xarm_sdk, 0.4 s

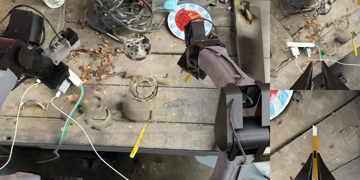R 439 -209 16, 26 -17 -95, -51 -86 1, 11. L 313 200 191, 27 -19 -94, -56 -83 1, 24. Camera 48 -23 811, 35 2 -94, 7 -100 0
right.set_servo_cartesian([439.0, -209.1, 15.8, 179.4, -18.2, -30.8])
right.set_gripper_position(102)
left.set_servo_cartesian([312.7, 199.7, 190.6, 179.4, -19.5, -33.9])
left.set_gripper_position(220)

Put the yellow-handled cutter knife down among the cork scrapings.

right.set_servo_cartesian([433.2, -204.8, 52.8, 179.2, -19.0, -30.6])
right.set_gripper_position(195)
left.set_servo_cartesian([312.8, 199.8, 190.8, 179.4, -19.5, -33.9])
left.set_gripper_position(221)
